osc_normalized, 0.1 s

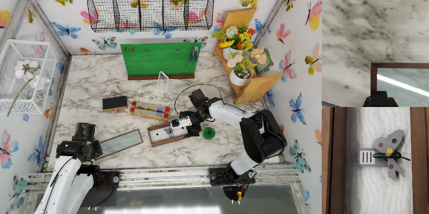R 227 -98 32, -12 49 -86, 97 23 0, 84. L 117 317 57, 20 10 -97, 35 -94 -2, 16. Camera -91 16 901, 45 -1 -89, -3 -100 0

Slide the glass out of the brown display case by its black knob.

[-0.001, 0.000, -0.002, 0.000, 0.000, 0.000, -0.59, 0.018, 0.020, -0.040, -0.006, -0.006, -0.009, 0.98]
